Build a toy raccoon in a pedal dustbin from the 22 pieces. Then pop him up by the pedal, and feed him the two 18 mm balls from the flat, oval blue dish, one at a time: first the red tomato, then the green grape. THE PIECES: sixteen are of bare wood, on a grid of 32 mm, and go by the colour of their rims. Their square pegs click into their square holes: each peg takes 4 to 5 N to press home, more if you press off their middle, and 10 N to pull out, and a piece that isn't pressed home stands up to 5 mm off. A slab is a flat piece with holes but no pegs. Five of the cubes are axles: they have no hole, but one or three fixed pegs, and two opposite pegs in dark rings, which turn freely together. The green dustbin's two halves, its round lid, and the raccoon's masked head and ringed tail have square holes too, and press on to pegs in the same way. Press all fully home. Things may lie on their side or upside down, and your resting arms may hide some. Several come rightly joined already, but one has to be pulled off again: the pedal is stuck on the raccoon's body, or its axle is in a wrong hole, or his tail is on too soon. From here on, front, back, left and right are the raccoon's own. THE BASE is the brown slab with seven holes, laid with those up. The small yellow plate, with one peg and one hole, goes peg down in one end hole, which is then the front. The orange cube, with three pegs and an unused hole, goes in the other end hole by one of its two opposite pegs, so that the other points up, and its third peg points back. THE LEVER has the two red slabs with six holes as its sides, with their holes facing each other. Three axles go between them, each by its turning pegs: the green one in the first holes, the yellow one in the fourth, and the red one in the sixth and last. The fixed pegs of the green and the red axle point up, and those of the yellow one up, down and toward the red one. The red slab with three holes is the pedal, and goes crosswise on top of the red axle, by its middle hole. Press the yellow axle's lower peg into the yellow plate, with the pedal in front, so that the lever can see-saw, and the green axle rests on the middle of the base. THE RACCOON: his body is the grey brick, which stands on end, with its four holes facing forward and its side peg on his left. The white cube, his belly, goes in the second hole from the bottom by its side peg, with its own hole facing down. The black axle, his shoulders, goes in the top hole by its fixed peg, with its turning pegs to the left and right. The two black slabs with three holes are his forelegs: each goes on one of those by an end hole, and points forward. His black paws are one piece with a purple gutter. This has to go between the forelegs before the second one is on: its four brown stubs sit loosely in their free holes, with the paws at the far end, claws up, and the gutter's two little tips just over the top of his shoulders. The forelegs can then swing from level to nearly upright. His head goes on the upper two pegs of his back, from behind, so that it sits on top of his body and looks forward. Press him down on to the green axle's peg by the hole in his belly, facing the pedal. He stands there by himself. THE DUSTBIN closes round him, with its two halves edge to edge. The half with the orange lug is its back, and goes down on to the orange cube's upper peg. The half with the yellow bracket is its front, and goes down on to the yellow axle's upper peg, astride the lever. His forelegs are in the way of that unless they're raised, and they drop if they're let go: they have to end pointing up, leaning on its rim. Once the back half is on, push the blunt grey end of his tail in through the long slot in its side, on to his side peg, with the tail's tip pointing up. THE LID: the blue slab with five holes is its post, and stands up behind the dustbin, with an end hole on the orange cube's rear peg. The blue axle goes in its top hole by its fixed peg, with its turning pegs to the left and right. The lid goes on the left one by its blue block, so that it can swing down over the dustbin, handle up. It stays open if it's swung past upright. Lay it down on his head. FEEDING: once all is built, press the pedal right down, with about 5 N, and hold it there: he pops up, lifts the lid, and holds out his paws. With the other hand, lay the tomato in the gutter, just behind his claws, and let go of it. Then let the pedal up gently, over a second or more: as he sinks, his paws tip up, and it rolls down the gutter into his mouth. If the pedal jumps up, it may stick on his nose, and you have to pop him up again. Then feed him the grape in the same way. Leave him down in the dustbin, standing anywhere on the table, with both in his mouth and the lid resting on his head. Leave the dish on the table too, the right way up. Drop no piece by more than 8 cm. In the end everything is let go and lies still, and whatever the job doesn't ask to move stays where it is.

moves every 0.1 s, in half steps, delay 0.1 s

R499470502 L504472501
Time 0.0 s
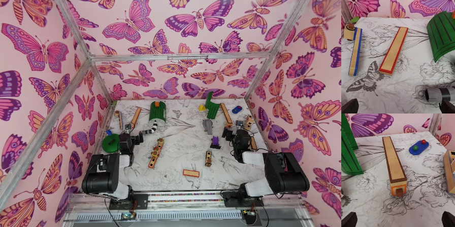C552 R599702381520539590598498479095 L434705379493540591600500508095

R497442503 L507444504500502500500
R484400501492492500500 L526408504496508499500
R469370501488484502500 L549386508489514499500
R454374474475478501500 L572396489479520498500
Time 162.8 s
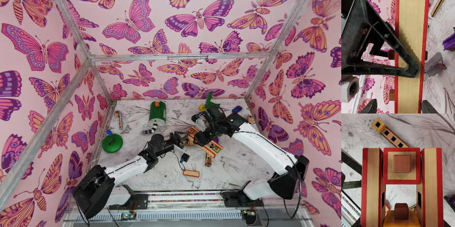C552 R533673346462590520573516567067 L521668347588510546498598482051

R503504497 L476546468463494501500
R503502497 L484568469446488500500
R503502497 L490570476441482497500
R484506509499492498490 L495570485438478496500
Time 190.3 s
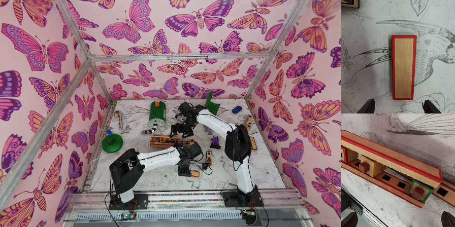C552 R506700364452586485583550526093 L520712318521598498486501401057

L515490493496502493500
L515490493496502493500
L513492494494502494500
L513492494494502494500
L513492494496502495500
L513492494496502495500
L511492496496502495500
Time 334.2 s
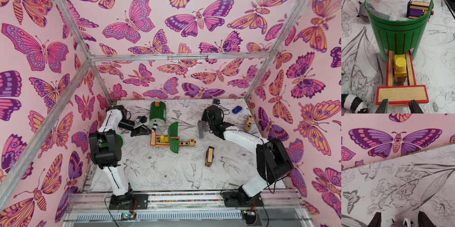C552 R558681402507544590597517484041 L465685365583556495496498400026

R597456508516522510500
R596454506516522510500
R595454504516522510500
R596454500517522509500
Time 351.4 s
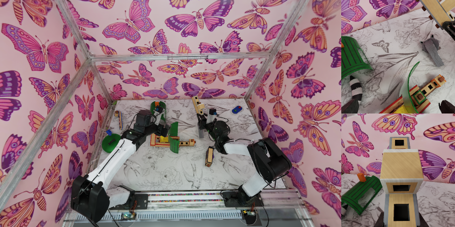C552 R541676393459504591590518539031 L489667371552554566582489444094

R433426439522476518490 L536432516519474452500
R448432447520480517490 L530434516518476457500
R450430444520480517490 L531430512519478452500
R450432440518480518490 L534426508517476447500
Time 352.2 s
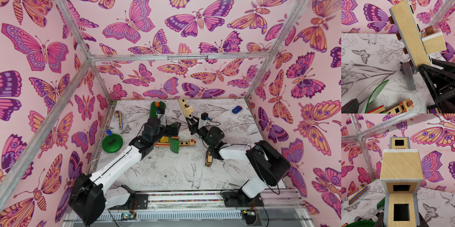C552 R521667380442490581578521559031 L502663368558535574580459457094

R480448454513486515490 L521420500515482445500
R482450455512488513490 L519424500513484448500
R491456463510492512490 L518428503513486452500
R498458471510494512490 L516432505511488455500
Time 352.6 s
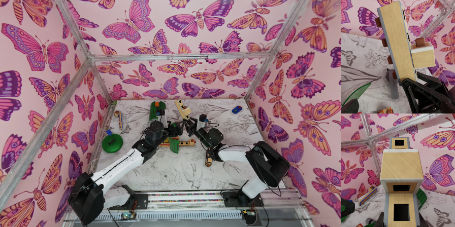C552 R517664376438486577574521564031 L506659366560525576573443462094

R502462479507496510490 L511442507512488465500
R504466480507498508490 L510452512512490469500
R504468480507498508490 L510462514509490474500
R504468480507498508490 L511464515509492476500
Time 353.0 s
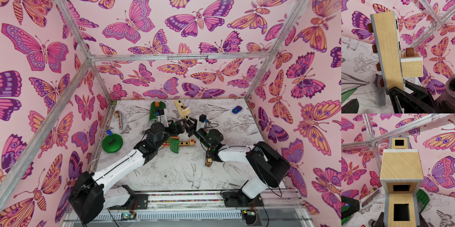C552 R517663375437485576573522565031 L509655366560517578566434463094

R504468480507498508490 L513464515510492478500
R504468480507498508490 L513458515512492478500
R504468480507498508490 L510456514513492479500
R504470484506498506490 L505454511513494481500
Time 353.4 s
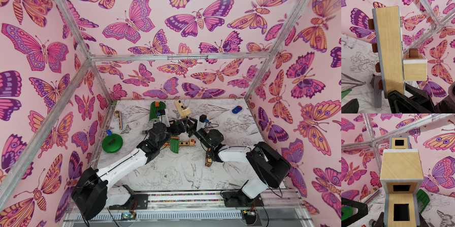C552 R517662374437484576573522565031 L511656367560516578563431465094

R501478491504498505490 L500452508514494483500
R501494498 L500452508514494485500
L500452508515494487500
R500506500 L500452508515494487500
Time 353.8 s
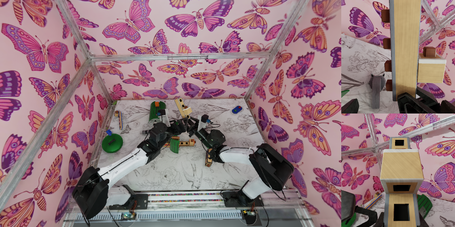C552 R517658372437480575571522566031 L511656368560515578562429466094

R500504500 L500454508515494487500
R498504501 L500452508515494487500
R498506501 L500454508515494487500
R498506501 L500454508515494487500
R500506500 L500454508515494487500
R500504500 L500454506515494487500
R500504500 L500454506515494487500
R498506501 L500458506513494488500
R498506501 L500462506512496490500
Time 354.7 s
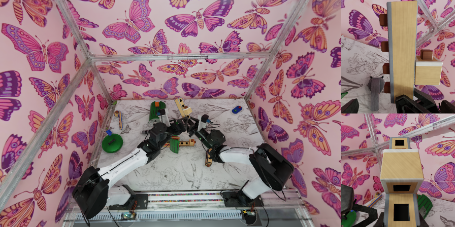C552 R517658372437480575571522566031 L511655368560513579562429465094

R500504500 L500464506512496490500
R500506500 L501464504512496490500
R498506501 L501464504512496490500
R498506501 L501464504510496491500
R500506500 L499466504510496491500
R500504500 L501466504510496491500
R498504501 L501466504510496491500
R498506501 L501466504510496491500
R500504500 L500466506510496491500
R500506500 L500466506510496491500
R500506500 L501468504510498491500
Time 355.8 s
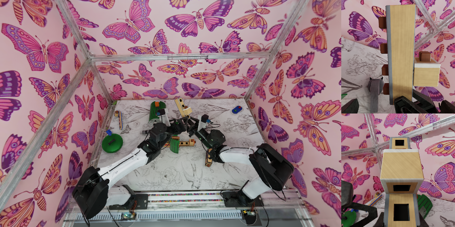C552 R517658372437480575571522566031 L511654368559512580561429465094

R500506500 L501470504508498491500
R498504501 L501470504508498493500
R498506501 L501472504508498493500
R500504500 L501472504508498493500
R500504500 L501472504508498493500
R498506501 L501472504508498493500
R498506501 L501472504508498493500
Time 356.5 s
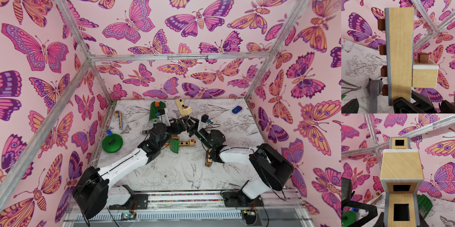C552 R517658372437480575571522566031 L511653368559511580561429465094

R498506501 L501476504506498494500
R500506500 L501480502505498496500
R498504501 L501490502
R498504501 L500496500
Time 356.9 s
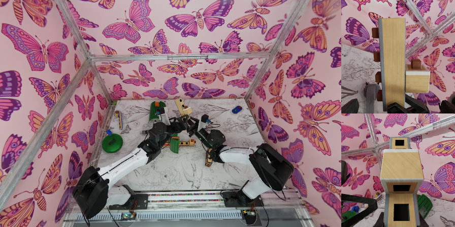C552 R517658372437480575571522566031 L511650369559507581559428463094

R498504501
R500504500
R500504500
R500504500
R500504500
R500504500
R500504500
R500504500 L505498515501500498500
L511496530503498495500
L516496539504498493500
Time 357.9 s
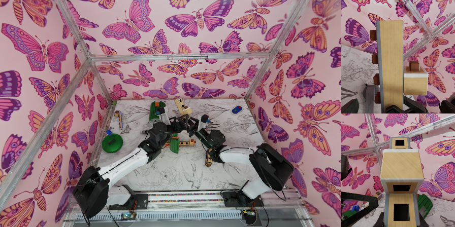C552 R517659372437480575571522567031 L512650369559507581559428463094

L515498535502498493500
L509496529502498493500
L505492524503498495500
L503492522
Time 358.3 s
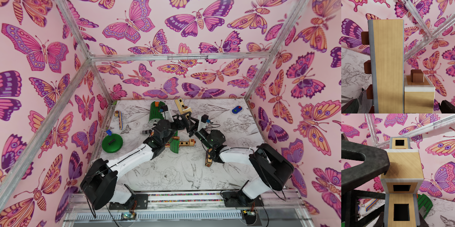C552 R517659372437480575571522567031 L515651374558505581558428463094

L503496522
L500500521
L500504521
L502504520
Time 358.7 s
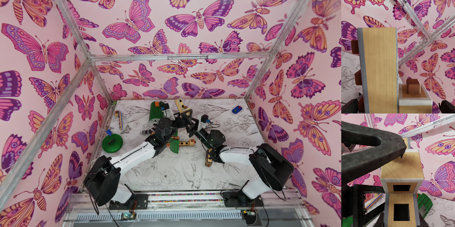C552 R517659372437480575571522566031 L517649376558503581557428462094

L501504516
L497504511
L494504508
L494504508
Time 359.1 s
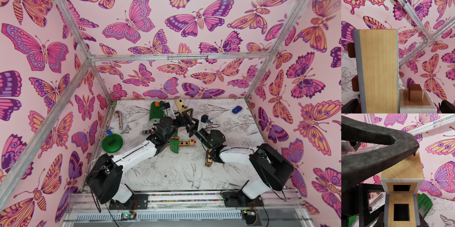C552 R517659372437480575571522566031 L518649378558503581557428462094

L494504508
L494504508
L494504508
L494504508
L494506508
L495506506
L499504502
hold
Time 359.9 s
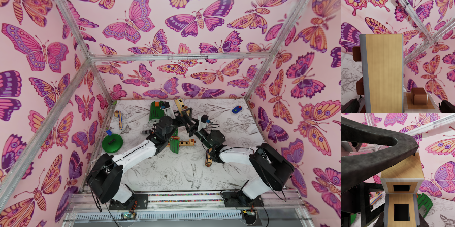C552 R517659372437480575571522566031 L517650379557503582558428463094

hold
L500502500499502498460
L500502500499502498460
L500502500499502498460
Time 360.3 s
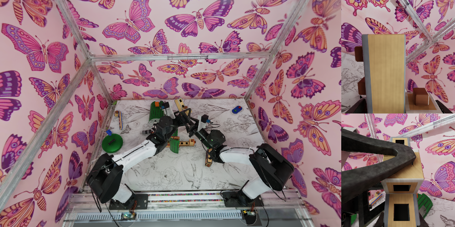C552 R517659372437480575571522566031 L517650379557503582558427463075

L501502498499502498460
L501502498499502498460
L501502498499502498460
hold
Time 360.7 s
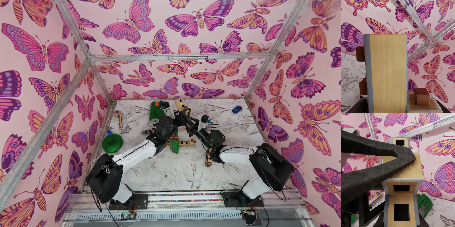C552 R517659372437480575571522566031 L517650379557503582558427463074

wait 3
R498502501500500500527
R498502501500500500527
R498502501500500500524
hold
L496504501
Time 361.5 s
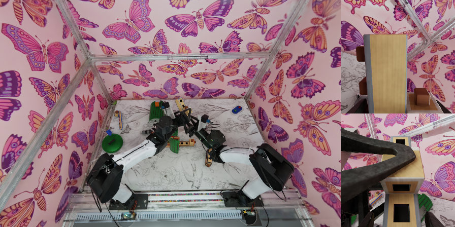C552 R517659372437480575571522566057 L518649379558503581556426462074

L496504501
hold
hold
hold
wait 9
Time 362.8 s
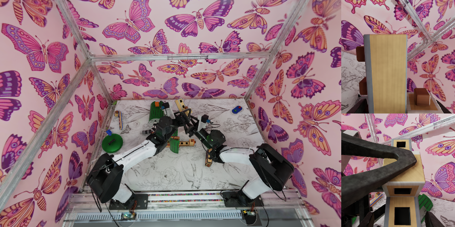C552 R517659372437480575571522567057 L517650379558503581556426462074

hold
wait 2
R521510481498502499500
R541520462493502498500
R544540459479500494500
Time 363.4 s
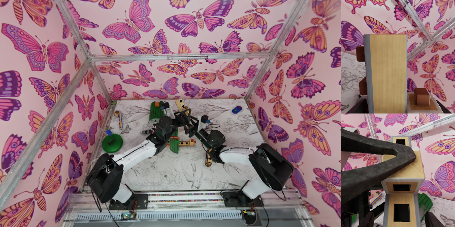C552 R518661371436482575571523566057 L517650379558503581557427462074

R536538466469500493500
R521546487457500490500
R512570498447500483500
R510588499439502479500
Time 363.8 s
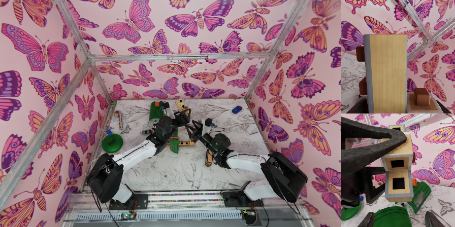C552 R522664366435492576571529564057 L517650379558503581557427462074

R511586496439502477500
R518572490440504481500
R524564484442506480500
R532562474442508480500
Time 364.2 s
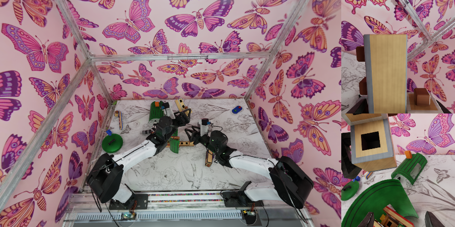C552 R522675365436516575574537556057 L517650379558503581557427462074

R538562466442510480500
R543558457442512480500
R548556452441512478500
R552552451441514478500
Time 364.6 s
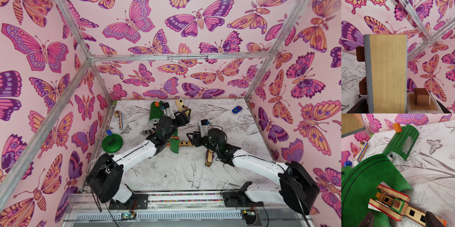C552 R526684361441544568580543541057 L517650379558503581557427462074

R553550448443516478500
R553548448442518476500
R555548448444518475500
R556542450446520473500
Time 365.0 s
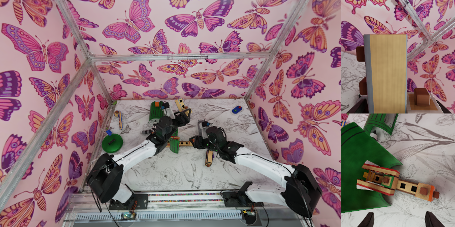C552 R531690355450566556586544525057 L517650379558503581557427462074

R557546447445520471500
R560546442444522469500
R563540439444524469500
R566532436446524468500
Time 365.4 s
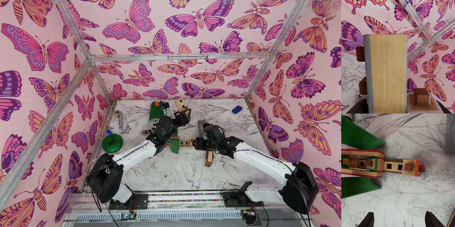C552 R536695349462582542592538508057 L517650379558503581557427462074

R566522436448524468500
R568516435452522467500
R568512435454522466500
R567508438458520467500
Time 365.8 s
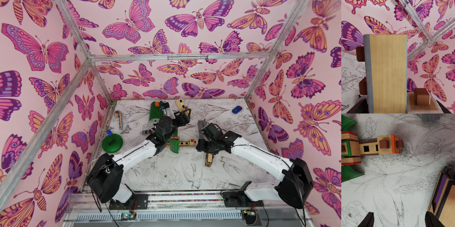C552 R541697342476594526596527492057 L517650379558503581557427462074

R565506438461520468500
R560508444466518471500
R557508447468516472500
R546506459477512478500
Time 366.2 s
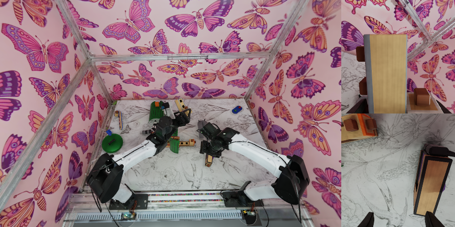C552 R547698336487599512597515482057 L517650379558503581557427462074

R542508466482510481500
R536508472487508483500
R534512475487508483500
R534514475487506483500
